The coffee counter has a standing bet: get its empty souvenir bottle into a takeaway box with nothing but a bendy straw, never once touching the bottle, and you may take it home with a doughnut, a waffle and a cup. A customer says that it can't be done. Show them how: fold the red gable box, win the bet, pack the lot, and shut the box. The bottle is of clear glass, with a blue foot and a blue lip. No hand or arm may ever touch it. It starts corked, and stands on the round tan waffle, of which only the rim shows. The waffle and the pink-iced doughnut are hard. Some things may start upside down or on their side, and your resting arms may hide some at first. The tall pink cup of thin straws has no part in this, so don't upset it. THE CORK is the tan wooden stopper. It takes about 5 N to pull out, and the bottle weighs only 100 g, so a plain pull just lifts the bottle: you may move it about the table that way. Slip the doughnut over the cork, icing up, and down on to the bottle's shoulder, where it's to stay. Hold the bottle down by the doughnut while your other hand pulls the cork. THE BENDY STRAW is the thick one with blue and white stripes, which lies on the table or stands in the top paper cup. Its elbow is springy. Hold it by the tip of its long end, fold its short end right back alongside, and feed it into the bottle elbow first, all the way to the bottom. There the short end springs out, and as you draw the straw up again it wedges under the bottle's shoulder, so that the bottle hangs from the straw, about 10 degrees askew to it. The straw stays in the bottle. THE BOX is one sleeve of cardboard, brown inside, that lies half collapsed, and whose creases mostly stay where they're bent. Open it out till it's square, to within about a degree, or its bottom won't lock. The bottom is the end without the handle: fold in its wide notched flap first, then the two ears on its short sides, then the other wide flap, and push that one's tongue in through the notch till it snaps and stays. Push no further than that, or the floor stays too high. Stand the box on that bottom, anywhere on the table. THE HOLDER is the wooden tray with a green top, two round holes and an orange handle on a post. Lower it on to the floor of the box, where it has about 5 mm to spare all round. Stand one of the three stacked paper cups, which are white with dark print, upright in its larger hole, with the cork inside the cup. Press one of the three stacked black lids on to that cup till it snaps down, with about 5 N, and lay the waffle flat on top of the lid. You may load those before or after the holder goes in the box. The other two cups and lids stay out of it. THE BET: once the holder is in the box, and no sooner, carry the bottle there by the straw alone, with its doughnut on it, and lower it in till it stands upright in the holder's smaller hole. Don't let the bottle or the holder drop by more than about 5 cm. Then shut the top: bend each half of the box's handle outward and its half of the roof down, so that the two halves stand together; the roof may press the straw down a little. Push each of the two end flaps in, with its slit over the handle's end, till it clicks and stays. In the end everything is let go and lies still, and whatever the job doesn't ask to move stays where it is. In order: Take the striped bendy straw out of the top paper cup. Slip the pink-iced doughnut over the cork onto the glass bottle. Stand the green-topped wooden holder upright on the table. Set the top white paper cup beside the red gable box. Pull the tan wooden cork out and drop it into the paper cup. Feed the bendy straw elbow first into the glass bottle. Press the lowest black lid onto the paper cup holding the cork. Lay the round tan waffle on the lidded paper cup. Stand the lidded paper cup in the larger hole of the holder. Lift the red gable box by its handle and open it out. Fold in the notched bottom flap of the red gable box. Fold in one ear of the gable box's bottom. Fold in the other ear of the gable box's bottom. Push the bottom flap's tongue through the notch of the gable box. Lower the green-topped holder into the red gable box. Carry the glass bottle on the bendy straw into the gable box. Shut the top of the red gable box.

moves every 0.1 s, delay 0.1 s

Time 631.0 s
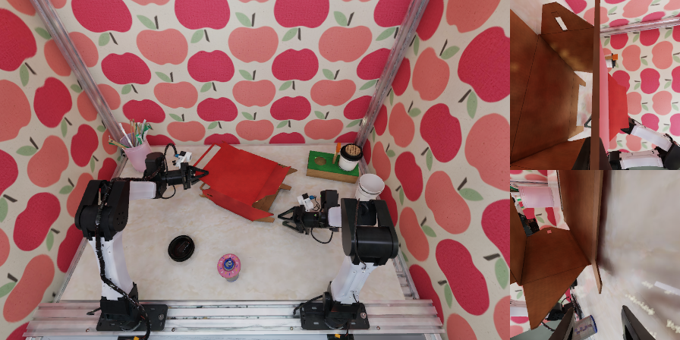C550 R520703363413544522541589481042 L450684403594516529519402490003

R490515500504496497500 L498521498490497502498
R489516500504495496500 L497528497487496502498
R486510504505495497500 L499527500488496502498
R484504509505495497500 L500527502488496502498
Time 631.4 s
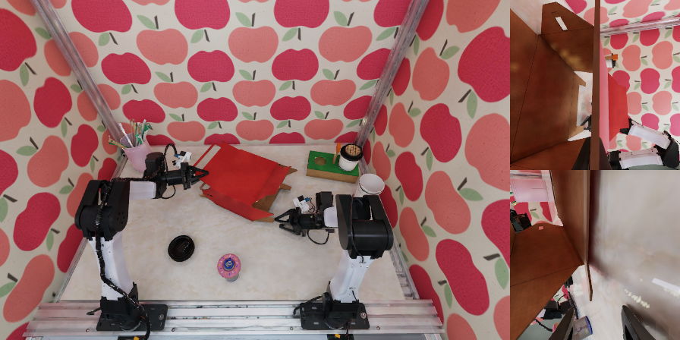C550 R517707362413545518542589482042 L450684403594516529519402490003

R481503512504495497500 L501527505488496502498
R481502514504495497500 L502527507488496502498
R482502514503495497505 L502527507489496502498
R482502514503495497505 L502527506489496502498
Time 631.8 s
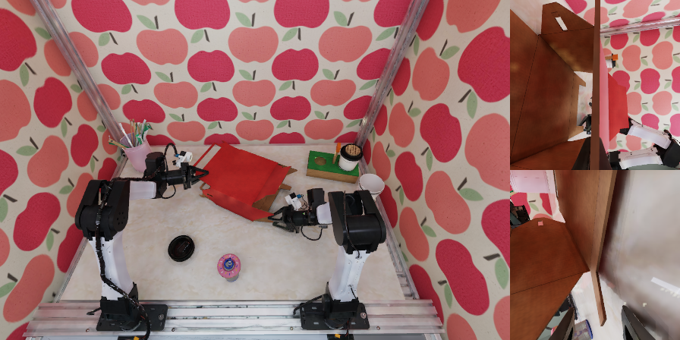C550 R510707365411544513542589486042 L450684403594516529519402490003

R487489512505496498500 L501527505489496502498
R493477508506497500500 L501527504489496502498
R494470507506498503500 L501527504489496502498
R492465508507499505500 L501527504489496502498
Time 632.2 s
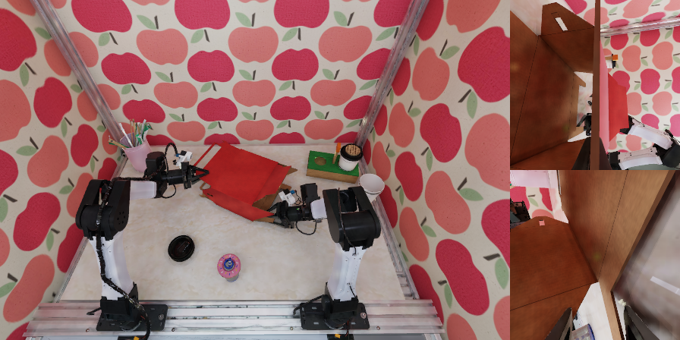C550 R506706368411544510543589488046 L450684404594516529519402490003

R487465510507498507500 L501527504489496502498
R483464512508498510500 L501527504489497502498
R477466515509497511500 L502527504489497502498
R475470516509497512500 L501527504489497502498
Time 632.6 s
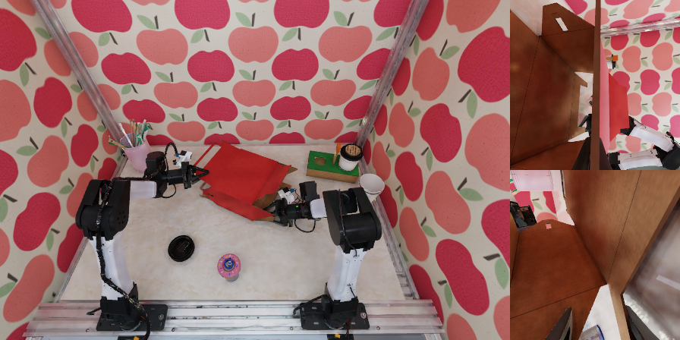C550 R504703369410542511540590484046 L450684404594516529519402491003

R474474517510497512500 L500527503489496502498
R473477519511496512500 L500527503489496502498
R478478515511496510500 L499527503490496502498
R485477513512497508500 L500527503490497502498
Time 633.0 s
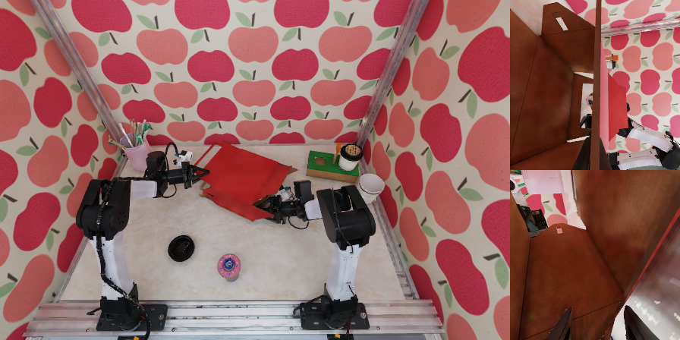C550 R498702372407535511533593482046 L450684404594516529519402491003

R501468507515497504500 L500527503490497502498
R512460502518496502500 L500527503490497502498
R525459496518496500500 L500527503490497502498
R535462490515497499500 L500527503490497502498
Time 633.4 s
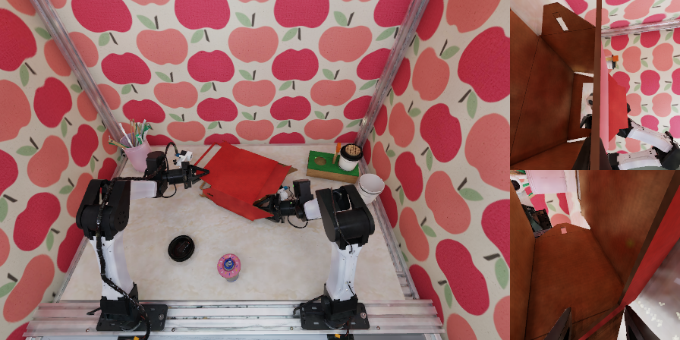C550 R499699372406534511532593484047 L450684404594516530520402492003

R539476483511499497476 L500527502490497502498
R538489474506500496476 L500527503490497502498
R534495470505501496487 L500527503490497502498
R525493460504502496484 L500527502490497502498
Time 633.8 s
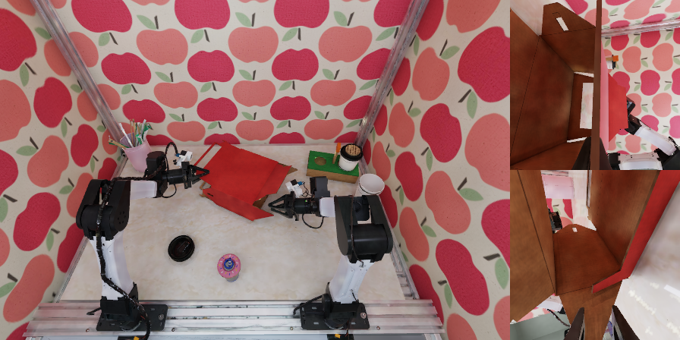C550 R512693370408536517535593489023 L450684404594516530520402492003

R516487454504504496484 L500527502490497502498
R508484458504504496493 L500527503490497502498
R496484468505505496495 L500527503490497502498
R487490478503506497495 L500527502490497502498
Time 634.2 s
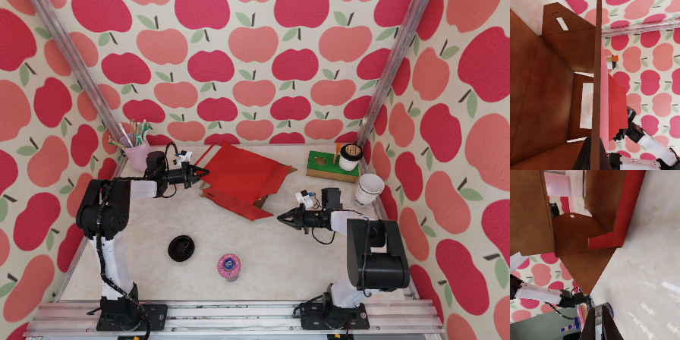C550 R517689356410538521536592488003 L450684404594516530520402492003

R483495482502507497500 L500527502490497502498
R487493493503507497500 L500527503490497502498
R492496506505507498500 L500527503490497502498
R494500513505506498500 L500527503490497502498
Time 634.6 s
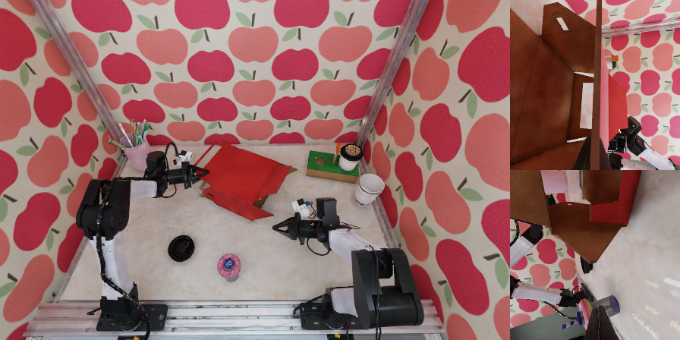C550 R511689348412541523538591483000 L450684404594516530520402492003

R493504513505504498500 L500527502490497502498
R494504512505503498500 L500527502490497502498
R495502511506503498500 L500527502490497502498
R495502510506503499500 L500527502490497502498
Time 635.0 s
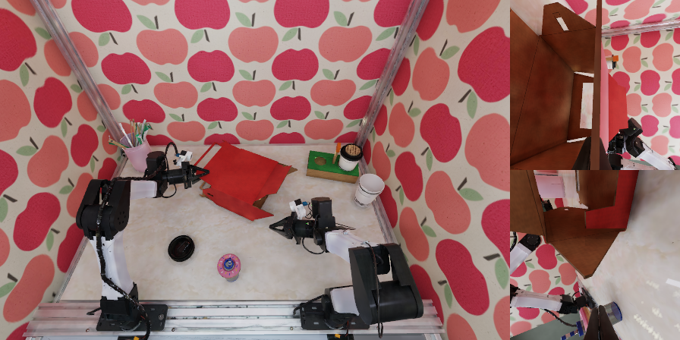C550 R509691350413542525538590479000 L450684404594516530520402492003

R495502509506502499500 L500527503490497502498
R495502509506502499500 L500527502490497502498
R497499509507502499500 L500527503490497502498
R498496508508502499500 L500527502490497502498
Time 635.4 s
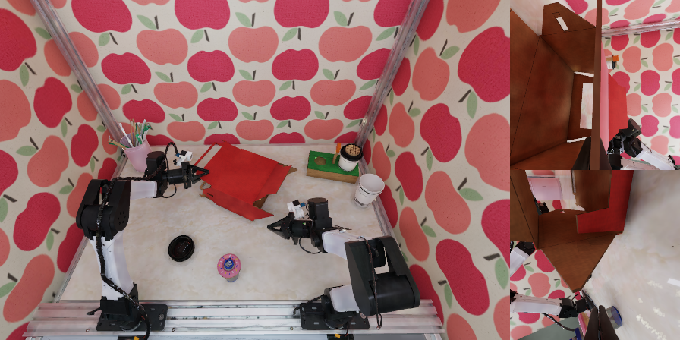C550 R507693351413542525537590477000 L450684404594516530520402492003

R500495507508501498500 L500527503490497502498
R500495506508501498500 L500527502490497502498
R501496505508500498500 L500527502490497502498
R500495505508500499500 L500527503490497502498
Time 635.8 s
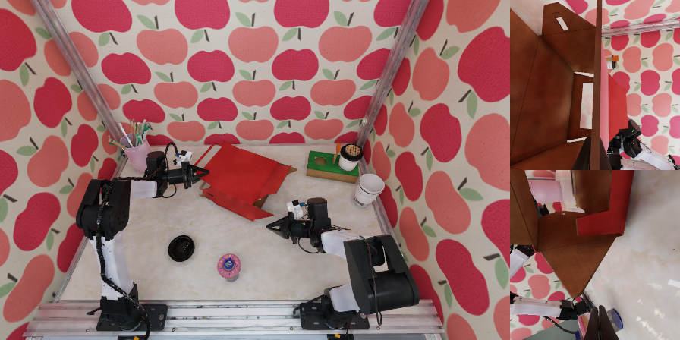C550 R507693351413542526537590477000 L450684404594516530520402492003

R500495505508500499500 L500527502490497502498
R500495505508500499500 L500527502490497502498
R501496504507500499500 L500527502490497502498
R501496504507500499500 L500527502490497502498
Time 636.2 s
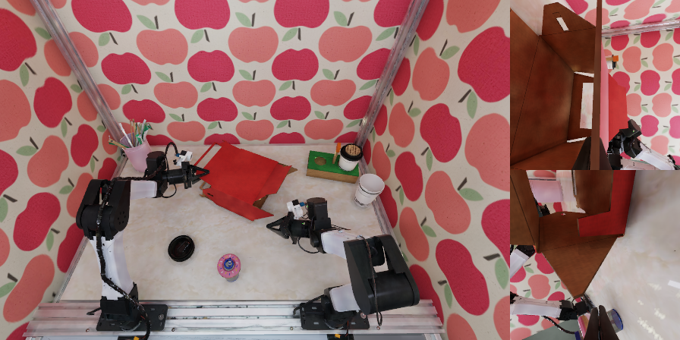C550 R507693351413542526537590478000 L450684404594516530520402492003

R501496504507500498500 L500527502490497502498
R501496504507500499500 L500527502490497502498
R501496504507500499500 L500527503490497502498
R501496504507500499500 L500527502490497502498
R501496504507500498500 L500527503490497502498
R500496504507500499500 L500527502490497502498
R501496504507500499500 L500527502490497502498
R501496504506500499500 L500527502490497502498
R501497503506500498500 L500527502490497502498
R501497503506500498500 L500527503490497502498
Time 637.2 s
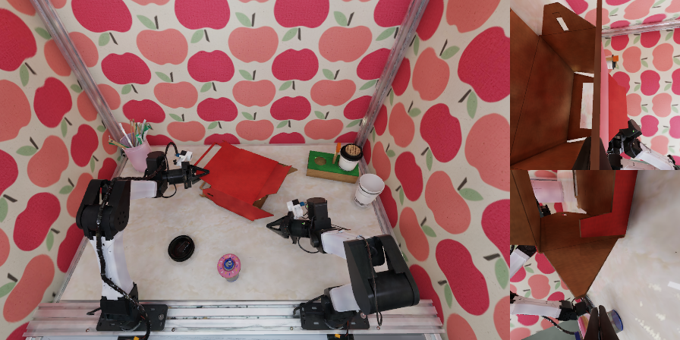C550 R507693352413542527537590478000 L450684404594516530520402492003

R501497503506500498500 L500527502490497502498
R500497503506500499500 L500527502490497502498
R500497503506500499500 L500527502490497502498
R500496503505500499500 L500527502490497502498
R500496503505500499500 L500527502490497502498
R500496502505500499500 L500527502490497502498
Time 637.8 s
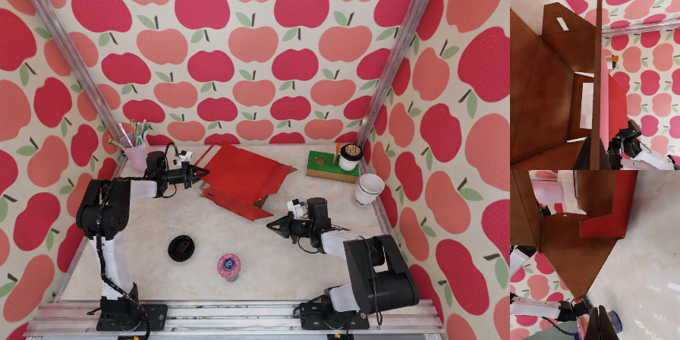C550 R507693352414542528537590479000 L450684404594516530520402492003

R493496509505500500500 L500527502490497502498
R487496516505500500500 L500527502490497502498
R484496523505501501500 L500527502490497502498
R484493531506503502500 L500527502490497502498
R493487537508505504500 L500527502490497502498
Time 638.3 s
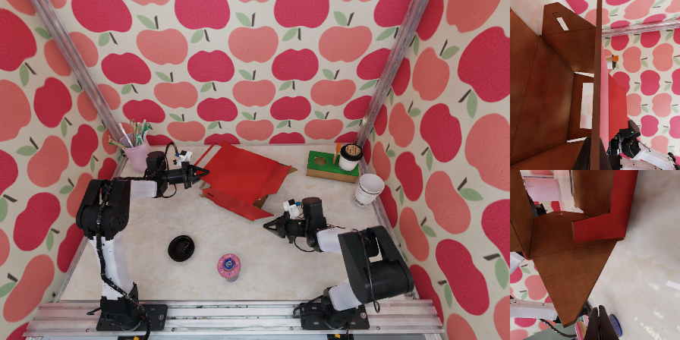C550 R503695354413543526538590478000 L450684404594516530520402492003

R501486540509506505500 L500527502490497502498
R504485541508505504500 L500527502490497502498
R502485541508504503500 L500527502490497502498
R495485538507502502500 L500527502490497502498
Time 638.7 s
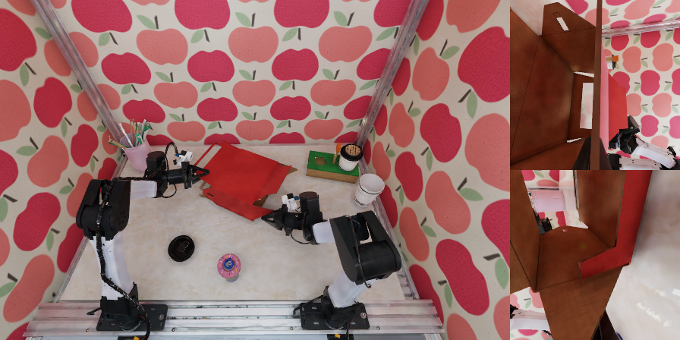C550 R503696363414540530535591478000 L450684404594516530520402492003

R489486534506501502500 L500527502490497502498
R486488529506501501500 L500527502490497502498
R485488528506501501500 L500527502490497502498
R488488521507501501500 L500527502490497502498
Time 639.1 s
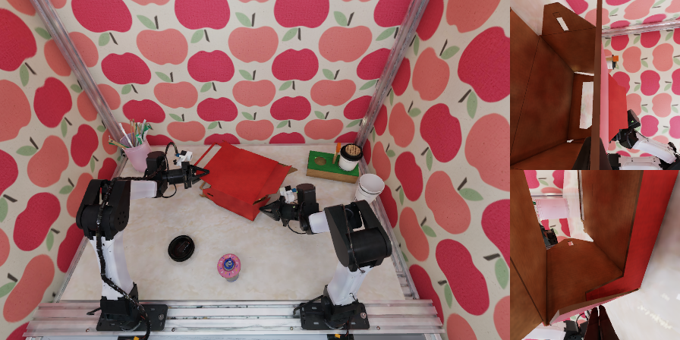C550 R501695371413539531534592478000 L450684404594516530520402492003

R492488516507501501500 L500527502490497502498
R510483510512502499500 L500527502490497502498
R524478506516502498500 L500527502490497502498
R525477504517501498500 L500527502490497502498
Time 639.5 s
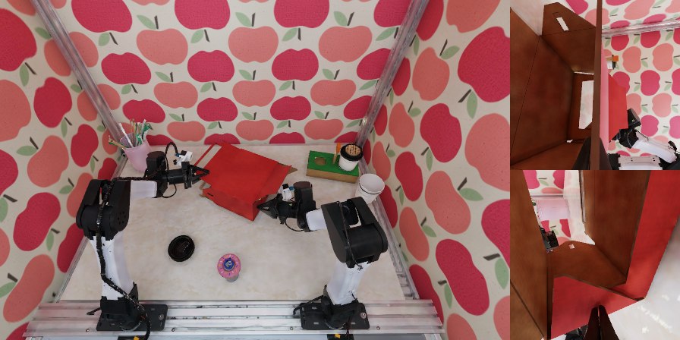C550 R500695373414539532534592479000 L450684404594516530520402492003

R532480503518500496500 L500527502490497502498
R534488500517498494500 L500527502490497502498
R538495498516497493500 L500527502490497502498
R539500505515497491500 L500527502490497502498
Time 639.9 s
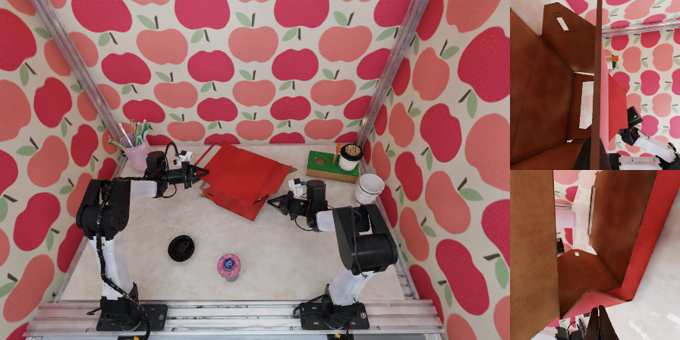C550 R511691375417537541537592491000 L450684404594516530520402492003

R535502512514495490500 L500527502490497502498
R529502516514495490500 L500527502490497502498
R529500523515495490500 L500527502490497502498
R529499523515495489500 L500527502490497502498
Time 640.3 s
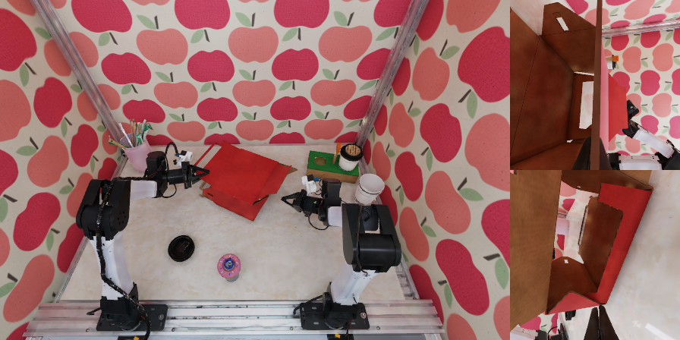C550 R523693379421540546546589502000 L450684404594516530520402492003

R527497523515495490500 L500527502490497502498
R526494527515495489500 L500527502490497502498
R525494528515494489500 L500527502490497502498
R523494529514494489500 L500527502490497502498
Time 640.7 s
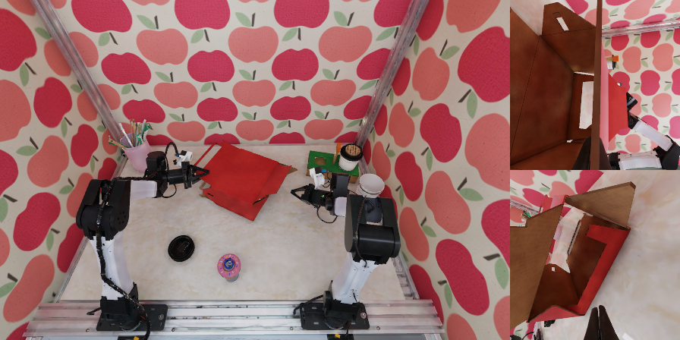C550 R532693388425542551556582514000 L450684404594516530520402492003

R523494531514494489500 L500527502490497502498
R521495532513495488500 L500527502490497502498
R521495533512495488500 L500527502490497502498
R520495535512496488500 L500527502490497502498
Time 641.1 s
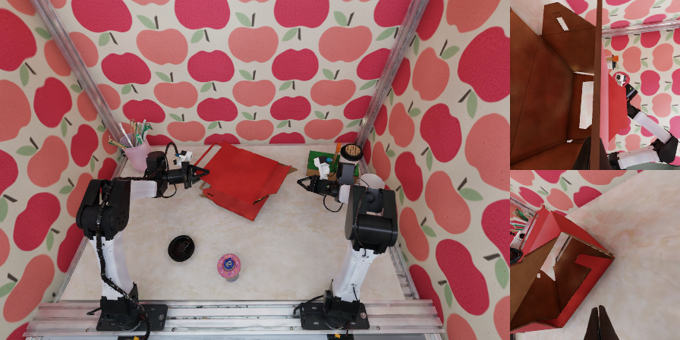C550 R539692399428543554564572527000 L450684404594516530520402492003

R521496537512497487500 L500527502490497502498
R519498535511497487500 L500527502490497502498
R503499531507498490500 L500527502490497502498
R488500529504499493500 L500527502490497502498
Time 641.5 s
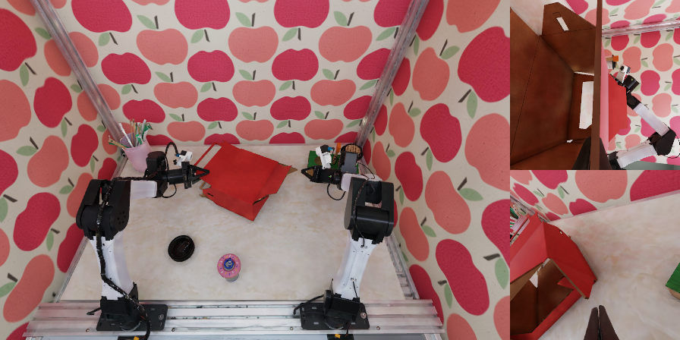C550 R544690411431544557570561538000 L450684404594516530520402492003

R477501525502500496500 L500527502490497502498
R470500525 L500527502490497502498
R474500512500498501500 L500527502490497502498
R481499502501497503500 L500527502490497502498
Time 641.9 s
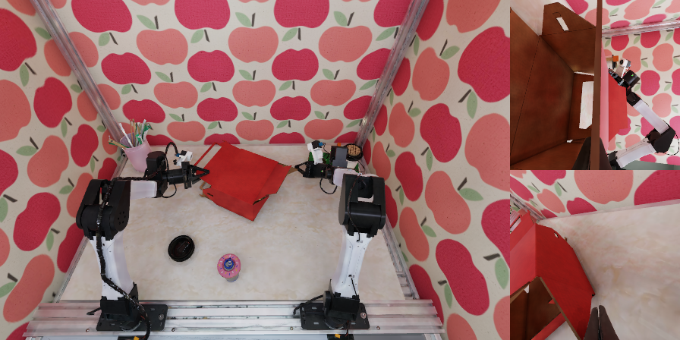C550 R537692417431547555571558540000 L450684404594516530520402492003

R484498492501495505500 L500527502490497502498
R481498484502492507500 L500527502490497502498
R477495477503487508500 L500527502490497502498
R476487474506484508500 L500527502490497502498
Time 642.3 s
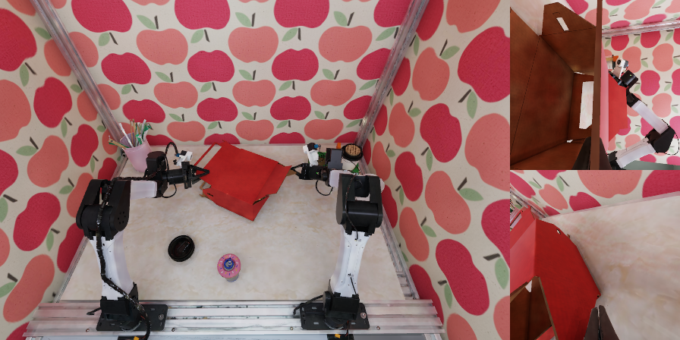C550 R533695415428546552568561541000 L450684404594516530520402492003

R474488476507482509500 L500527502490497502498
R470492476507481509500 L500527502490497502498
R466492482506481508500 L500527502490497502498
R463493486505482508500 L500527502490497502498
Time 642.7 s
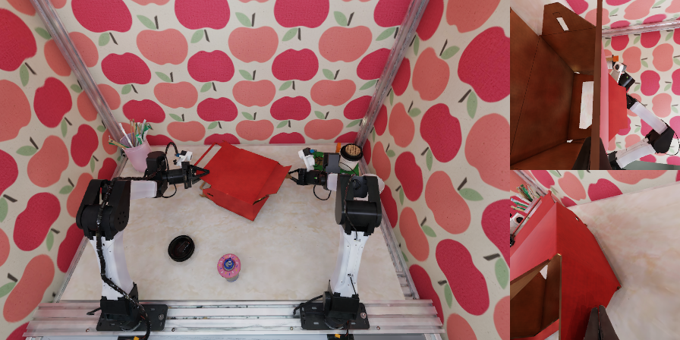C550 R528695409419540543559564550000 L450684404594516530520402492003

R465495492501485508500 L500527502490497502498
R468494498498488509500 L500527502490497502498
R478492500499492507500 L500527502490497502498
R485492499499494505500 L500527502490497502498
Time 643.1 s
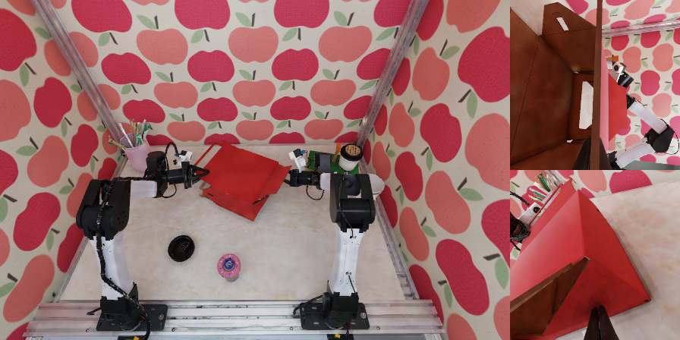C550 R519696407413535534549566556000 L450684404594516530520402492003

R500485490499498504500 L500527502490497502498
R512478482499500504500 L500527502490497502498
R514476480498501504500 L500527502490497502498
R521473475496503504500 L500527502490497502498
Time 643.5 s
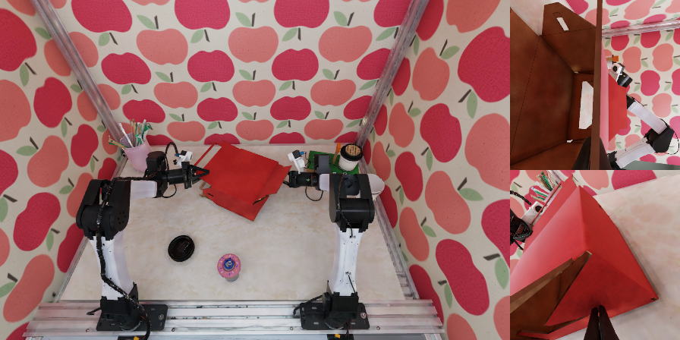C550 R519696405412535533548569554000 L450684404594516530520402492003

R527473472495505504500 L500527502490497502498
R529479466491506504500 L500527502490497502498
R526481461488507504500 L500527502490497502498
R521481458486507505500 L500527502490497502498
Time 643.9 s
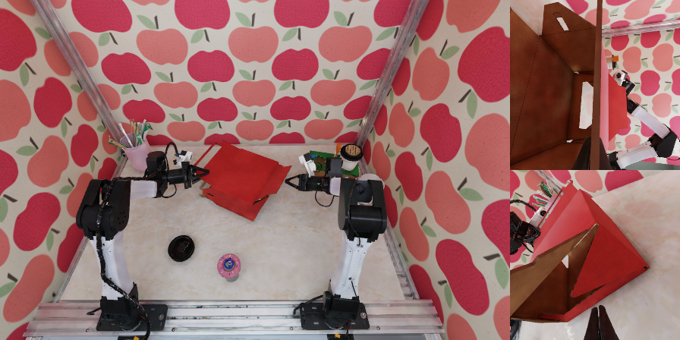C550 R528692397415536537551573546000 L450684404594516530520402492003

R513482462487506505500 L500527502490497502498
R510481461485507506500 L500527502490497502498
R509481459483508506500 L500527502490497502498
R507484465485507505500 L500527502490497502498
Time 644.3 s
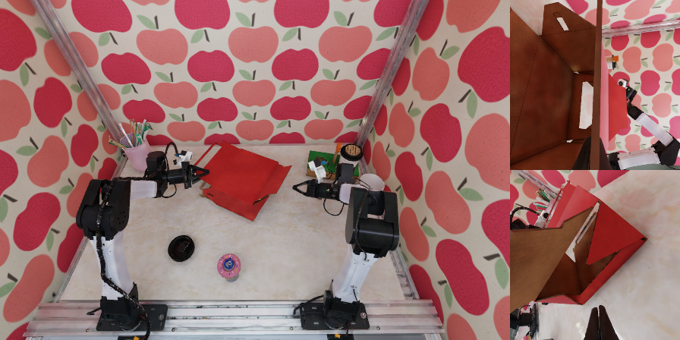C550 R533688386417539540552579532000 L450684404594516530520402492003

R503483467485507505500 L500527502490497502498
R498486470485507505500 L500527502490497502498
R497490470484508505500 L500527502490497502498
R498491476487507504500 L500527502490497502498
